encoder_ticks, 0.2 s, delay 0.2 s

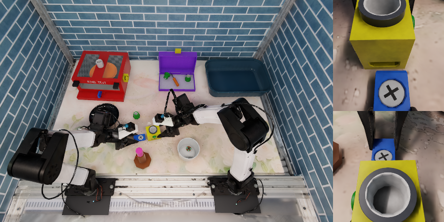R joints 35 109 54 -6 -50 -54, 244 20 40, -18 81 -56, 98 22 0, 50. L joints -11 84 21 2 48 53, 213 131 24, 15 -80 -59, -98 -20 1, 31. Camera -118 -8 833, 51 -1 -86, -1 -100 1
2448,3289,2667,1981,1481,1433,50,1923,2999,2283,2073,2598,2649,31

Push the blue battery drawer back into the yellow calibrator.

2448,3289,2667,1981,1481,1433,7,1904,3014,2286,2115,2578,2619,0
